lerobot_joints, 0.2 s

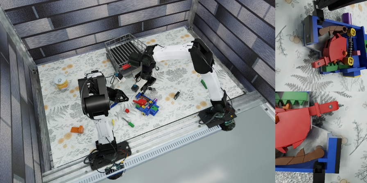R joints 46 121 98 -64 -12 -76, 265 19 56, -13 18 -97, 85 53 -2, 15. L joints -9 97 55 -52 49 46, 236 138 68, -18 -73 -66, -74 -34 58, 29. Camera -344 303 955, 55 -22 -81, -38 -92 0
{"right_j1.pos": 45.7, "right_j2.pos": 121.4, "right_j3.pos": 97.7, "right_j4.pos": -63.8, "right_j5.pos": -12.2, "right_j6.pos": -76.0, "right_grip.pos": 16, "left_j1.pos": -9.4, "left_j2.pos": 97.5, "left_j3.pos": 55.0, "left_j4.pos": -52.4, "left_j5.pos": 49.1, "left_j6.pos": 46.3, "left_grip.pos": 31}

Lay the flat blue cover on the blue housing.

{"right_j1.pos": 48.6, "right_j2.pos": 109.6, "right_j3.pos": 87.2, "right_j4.pos": -61.7, "right_j5.pos": -6.2, "right_j6.pos": -74.7, "right_grip.pos": 17, "left_j1.pos": -9.5, "left_j2.pos": 92.0, "left_j3.pos": 56.4, "left_j4.pos": -61.1, "left_j5.pos": 38.9, "left_j6.pos": 49.4, "left_grip.pos": 31}
